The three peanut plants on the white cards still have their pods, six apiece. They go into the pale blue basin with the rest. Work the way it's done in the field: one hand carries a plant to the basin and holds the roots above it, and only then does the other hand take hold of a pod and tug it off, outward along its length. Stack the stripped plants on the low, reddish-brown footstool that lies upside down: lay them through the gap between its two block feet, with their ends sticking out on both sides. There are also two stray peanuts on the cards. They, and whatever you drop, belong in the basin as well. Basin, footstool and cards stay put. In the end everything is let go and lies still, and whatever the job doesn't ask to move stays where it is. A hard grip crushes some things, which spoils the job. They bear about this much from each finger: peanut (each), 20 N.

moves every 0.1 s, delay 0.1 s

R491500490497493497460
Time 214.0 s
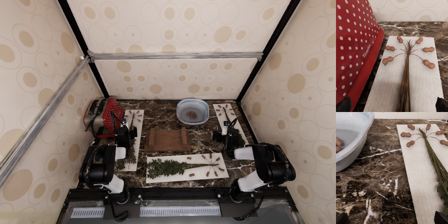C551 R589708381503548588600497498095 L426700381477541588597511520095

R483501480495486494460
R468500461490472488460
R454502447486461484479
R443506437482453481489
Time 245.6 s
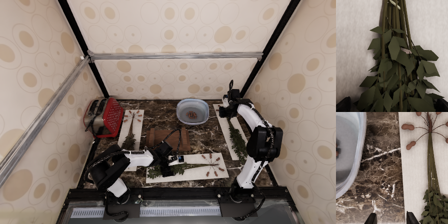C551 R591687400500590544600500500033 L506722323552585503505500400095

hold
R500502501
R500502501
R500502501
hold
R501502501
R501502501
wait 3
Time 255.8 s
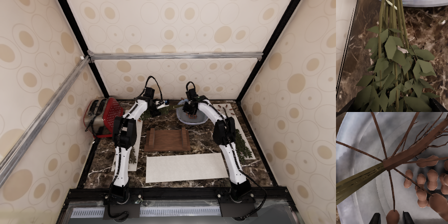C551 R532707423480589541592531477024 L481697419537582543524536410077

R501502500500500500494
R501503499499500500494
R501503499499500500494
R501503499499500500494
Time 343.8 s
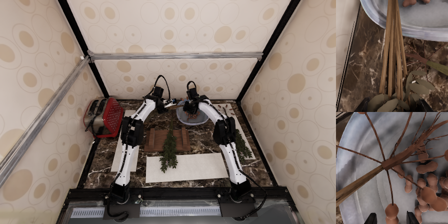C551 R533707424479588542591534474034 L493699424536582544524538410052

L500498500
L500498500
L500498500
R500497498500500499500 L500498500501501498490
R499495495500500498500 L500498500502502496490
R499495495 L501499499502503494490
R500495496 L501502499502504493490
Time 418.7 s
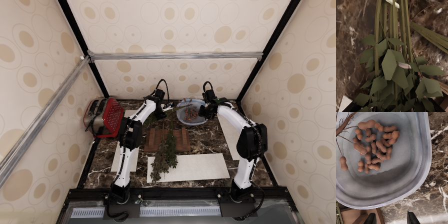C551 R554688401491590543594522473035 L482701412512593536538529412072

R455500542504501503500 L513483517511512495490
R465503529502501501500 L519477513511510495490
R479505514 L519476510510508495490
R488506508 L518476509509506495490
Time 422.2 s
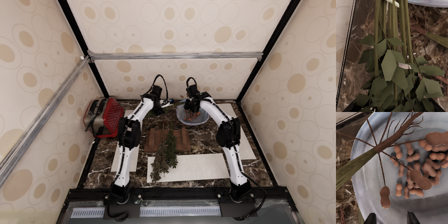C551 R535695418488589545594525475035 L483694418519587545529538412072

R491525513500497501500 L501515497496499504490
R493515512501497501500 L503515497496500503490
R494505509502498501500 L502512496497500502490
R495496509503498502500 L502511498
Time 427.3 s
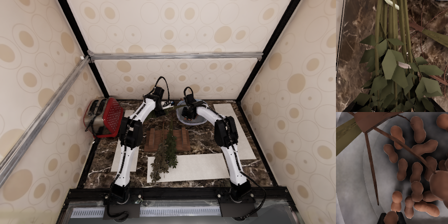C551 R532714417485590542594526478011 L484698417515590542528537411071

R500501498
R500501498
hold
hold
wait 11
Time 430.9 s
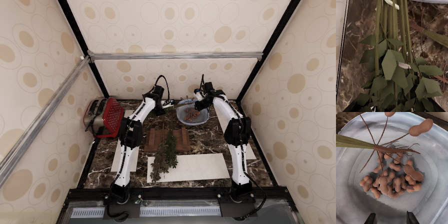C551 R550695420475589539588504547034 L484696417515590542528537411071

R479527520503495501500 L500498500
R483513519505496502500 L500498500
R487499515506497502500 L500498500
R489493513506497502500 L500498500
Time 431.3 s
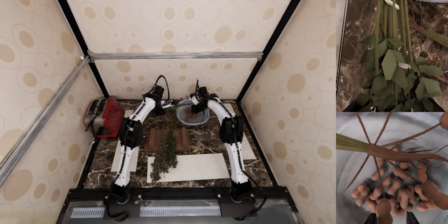C551 R547706423475590535587505549034 L484696417514590542528537411071

R489494510505497502500 L500498500
R490497508504497502500
R490498506503497502500
R490498506503497502500 L500498500
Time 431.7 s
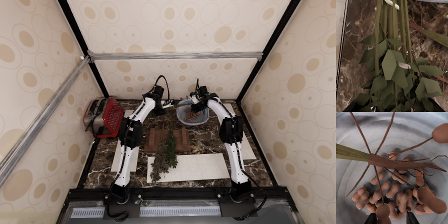C551 R546705425474589538587504549034 L484696417514590542528537411071

R491499505502497501500
R494500503
R497500501
hold
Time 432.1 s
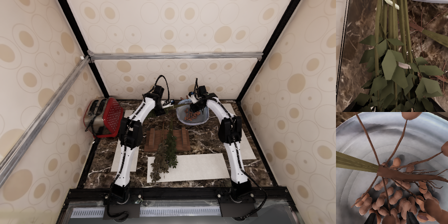C551 R544705426472588539585504552034 L484695417514590542528537411071

hold
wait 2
R502500499500501500495
R502499498500501500495
R502499498500501500494
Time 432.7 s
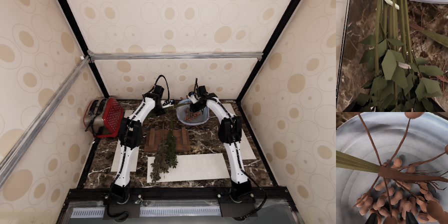C551 R544705426472588539585504552031 L484695417515590542528537411071

R503499496499501500494
R503498497500501500494
R503497497500501500494
R502496497500501500494
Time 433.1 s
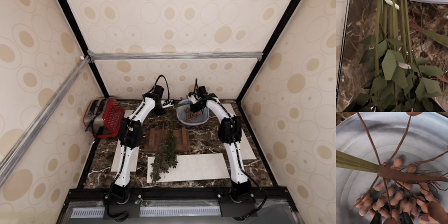C551 R544706426472588538585504552022 L484695417515590542528537411071

R502493498501501501494
R502492499501501501494
R502490499501501501494
R501486502502501501495
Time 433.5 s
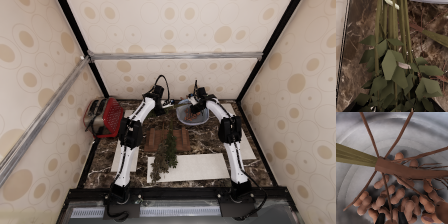C551 R544708425473589537585505552014 L484695417515590542528537411071

R501487502
R505492495
R508495489 L500502499
R510498483 L500502499
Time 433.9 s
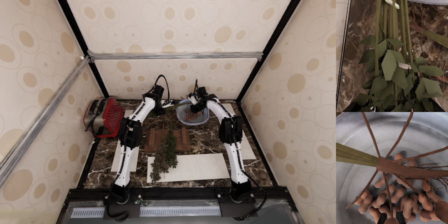C551 R545706424473588538585504552011 L484695417515589542527537411071

R509502483 L499502501
R507506487 L498501502
R505510489 L497500503501497500490
R502518494 L495500504501496500490
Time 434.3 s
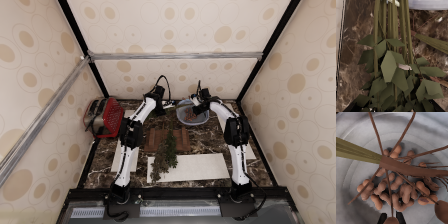C551 R547704420472587541586504551011 L486695415517590540525536410071

R501526496497499499500 L495500505501496500490
R501529497497499499500 L496499505501496500490
R501532496496499498500 L497498505501497499490
R503531494494500498500 L498498504
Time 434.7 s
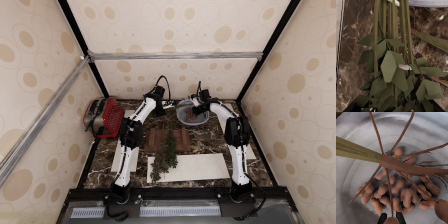C551 R546705421470585543585504552011 L485695416515590541526536410071

R504528494494500497500 L500499503
R503525496495500498500 L505500498499503499490
R503525496495500498500 L509501495499505500490
R503525496495500498500 L508501495498505500490
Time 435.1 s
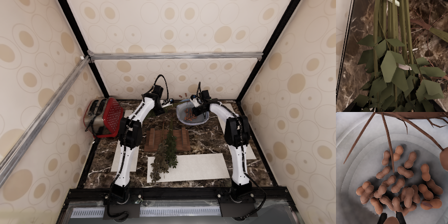C551 R546706420470585542585504552011 L482695418513589544532538413071

R503525496495500498500 L506502495498505500490
R503525496495500498500 L506502495498504500490
R503522496496500498500 L505505495498504500490
R503516497497500498500 L504506495498503500490
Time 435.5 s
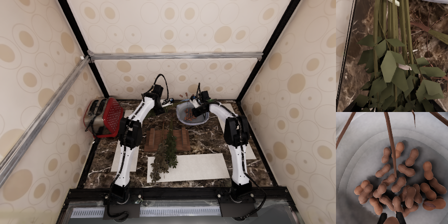C551 R547710419471587540585505552011 L483694418514589544530538413071

R502506500 L503505496
R501498503 L501505497
R501496503 L500505497
R500496503 L499505498
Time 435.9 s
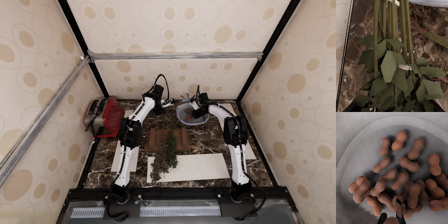C551 R547713418472588538585505552011 L484694418515589543528538412071

R500496503 L499504498
R500496503 L499502499
R499496502
R499496502
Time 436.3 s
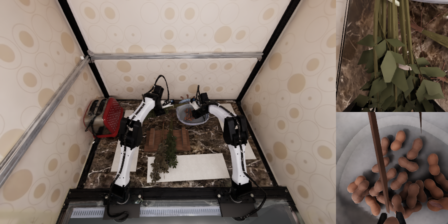C551 R547713418472588538585505552011 L484695417515590541528536411071

R499497502 L500498502
R499497502 L500498502
R499498501 L500498502
L500498502
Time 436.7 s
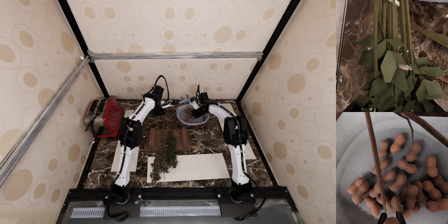C551 R547713419472588539585504552011 L484696417515590541528536411071

L500498502
L500498502
L500498502
L500498501
R500489499500500500523 L500498501
R500478499500500500523 L500498501
R500462499505490497513 L499498501500499502490
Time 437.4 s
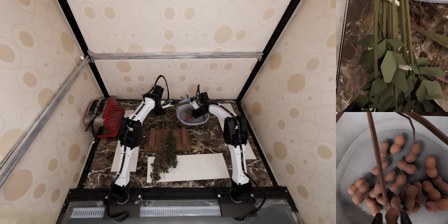C551 R547712419472588539585504552027 L484695417515590542528536411071

R500449499510480495500 L499498501499499503490
R502442497515468491500 L499498500499498504490
R504432498519460490500 L499504499498498505490
R515442507523455490500 L498515496495497506490
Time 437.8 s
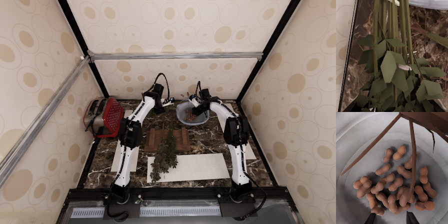C551 R547703421470587540574495567033 L484691418515588545528539413071

R525460513525452490500 L497518495494497507490
R528484512521457490500 L496518497494497507490
R524499511517461491500 L495516497494496506490
R501514511510472494500 L495515497495497505490
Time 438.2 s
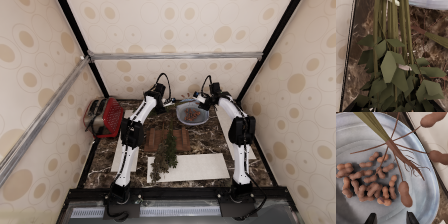C551 R558692427462580547542470586033 L485691418512589543527539412071

R483527511504481497500 L495515496495497504490
R471535508499488500500 L496516495495497503490
R467534509499492502500 L497515496496497503490
R472522508500494502500 L498513497497498502490
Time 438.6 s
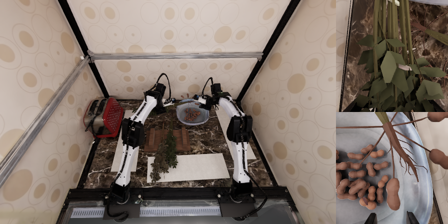C551 R558700432459580545526463589033 L484692418509590542527538412071

R478512507501496503500 L499509498
R486503505501497503500 L499505499
R490499502501498503500 L499503499
R491500500500498503500 L499503499
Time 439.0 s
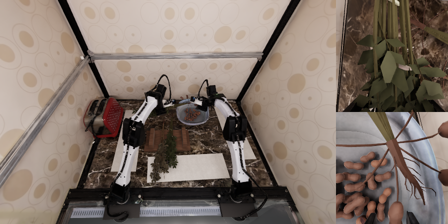C551 R553704435458579544523462590033 L484694417507591541528537411071

R491501498499498502500 L499503499
R491502497499498502500 L499503499
R492502497498498502500 L499503499
R492503496498498502500
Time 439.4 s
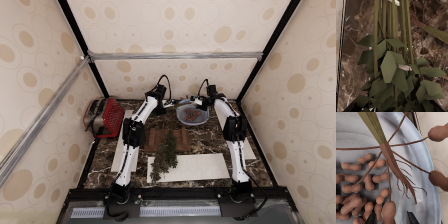C551 R553704435458579545523462589033 L484695417507591540528536411071

R493503497
R496503496 L500497502
R499502497 L501496502
R501502498 L501497502
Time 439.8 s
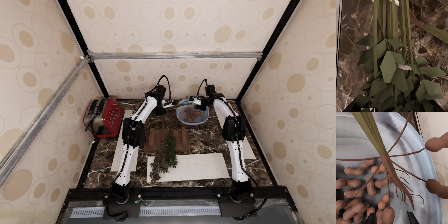C551 R551704435456578544522462590033 L484696416507592539528536411071

R501501499 L500497502
L500497502
L500497501
L500497501
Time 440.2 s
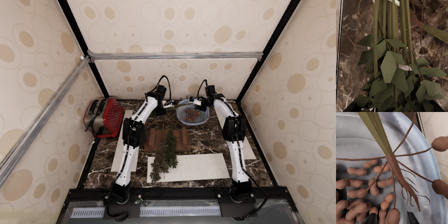C551 R551705434455579542522464591033 L484696417507592539528536411071

L500497501
L500497501
L500497501
L500497501
L500497501
L500497501
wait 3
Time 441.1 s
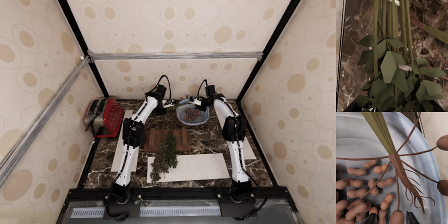C551 R551704434455579543522463590033 L484695417507591540528537411071

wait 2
R502500501501500500495
R503499503501499499495
R503499503501499499494
R503498504501499499494
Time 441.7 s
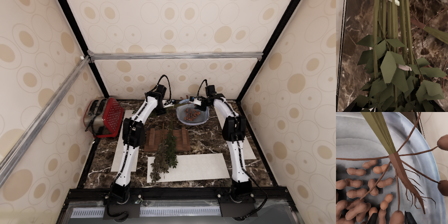C551 R551704435455578543522463590029 L484695417507591540528537411071

R503501500500499499494
R503502499499499499494
R502503498499499499494
R502503499500499499494
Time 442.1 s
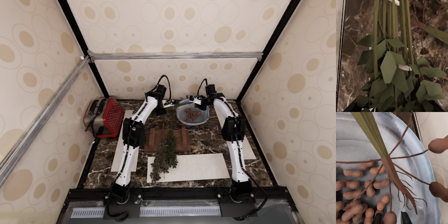C551 R551703436455578543522463590020 L484695417507591540528537411071

R502503499500499499494
R502503499500499499494
R502503499500499499495
R502503499
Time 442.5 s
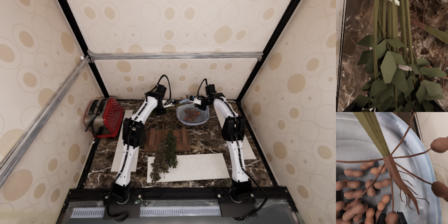C551 R551703436455578543522463590013 L484695417507591540528537411071

R509504498
R516505497
R523504497
R530498498 L501500502
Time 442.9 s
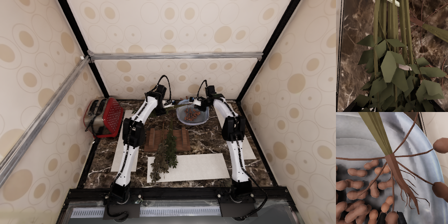C551 R551707434454579541520464591012 L484695416506592539527536411071

R529492500502502499500 L501500503
R519483502504501499500 L501500502
R500485505503502500500
R486495504501504500500
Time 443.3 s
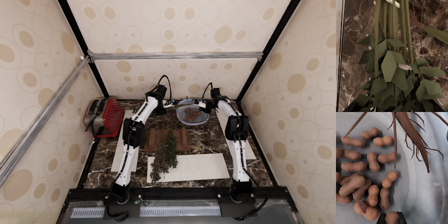C551 R561712434456581539523467592012 L484695417507591540527537411071

R481500505499505499500
R481504505498506499500
R486504504498505500500 L500501499
R494504502498505500500 L500502498
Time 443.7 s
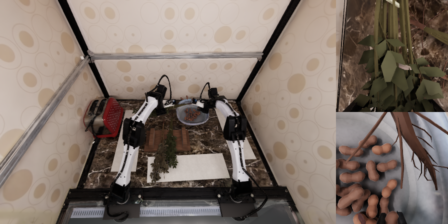C551 R557713435458581540524468591012 L484694417507591541527538411071

R498500502499504500500 L500501498
R498498502500503500500 L500501498
R497497502
R497497502
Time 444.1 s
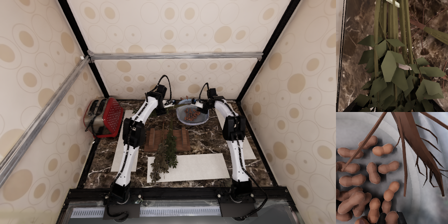C551 R557714435459582540526469591012 L484695417507591540527537411071

R497497502
R497497502
R496497502
R497497502
